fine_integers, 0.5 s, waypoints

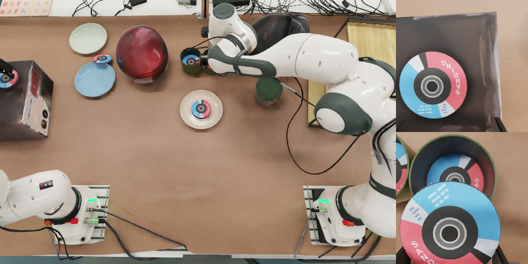R 589 -42 112, 9 1 -100, 11 -99 0, 86. L 473 817 228, 0 4 -100, 3 -100 -4, 88. Camera -37 23 1038, 32 1 -95, 0 -100 -2
58852,-4234,11151,-31280,-1728,-1480,8572,47268,81704,22837,-31025,-521,-59,8821

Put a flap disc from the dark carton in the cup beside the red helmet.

58855,-4230,11152,-31280,-1728,-1481,7123,47045,83695,21290,-31401,-670,-13,8860
